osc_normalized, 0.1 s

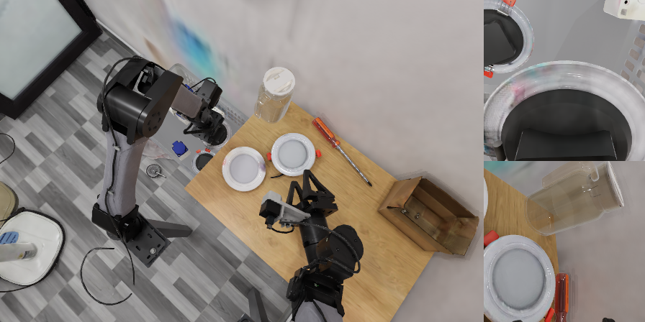R 348 -26 127, 64 71 -28, 50 -11 86, 49. L 374 302 -164, 17 -7 -98, 97 18 16, 52. Camera 174 -1 715, 20 17 -96, 65 -76 0

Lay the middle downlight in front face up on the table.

[-0.016, 0.014, 0.004, 0.060, 0.065, -0.011, -0.18, -0.025, 0.002, 0.090, -0.016, -0.047, -0.020, 0.74]
